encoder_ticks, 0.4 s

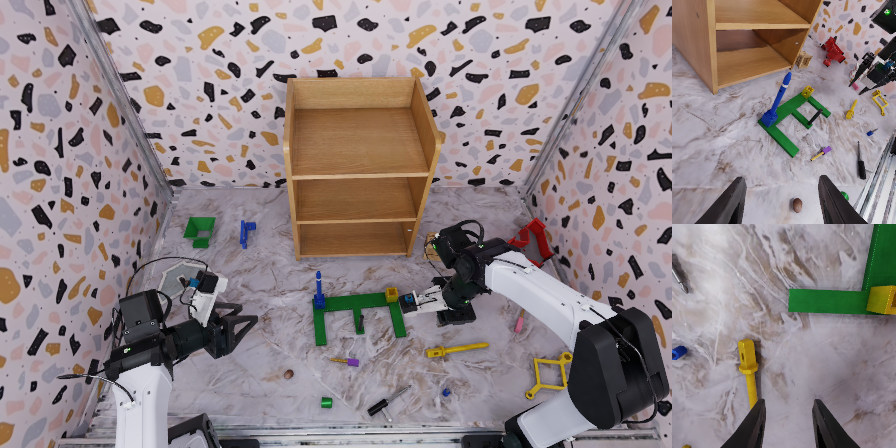R joints 23 88 66 -59 -8 -73, 257 -181 103, 3 13 -99, 99 12 4, 33. L joints 22 47 34 -42 64 33, 219 232 192, 57 -73 -39, -64 -69 35, 50. Camera -127 69 883, 64 -3 -77, -2 -100 2
2315,3055,2796,1380,1955,1214,33,2298,2587,2435,1566,2779,2421,50

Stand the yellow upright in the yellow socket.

2279,2997,2631,1439,2001,1155,34,2298,2587,2435,1566,2779,2421,50
